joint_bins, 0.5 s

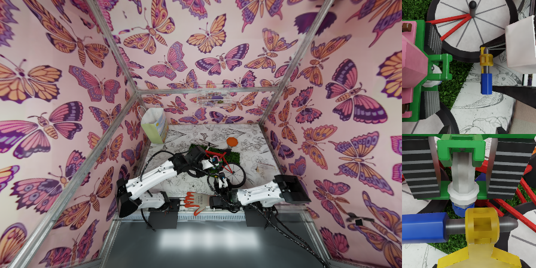R joints 94 83 39 -33 65 72, 138 -60 116, 90 14 -42, 18 -98 6, 56. L joints -55 73 65 -49 14 22, 153 16 211, 11 -60 -80, -99 -17 -1, 35. Camera -116 49 883, 64 1 -77, 0 -100 -2

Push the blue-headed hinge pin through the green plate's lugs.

123 132 121 154 127 111 40 128 128 128 128 127 128 92
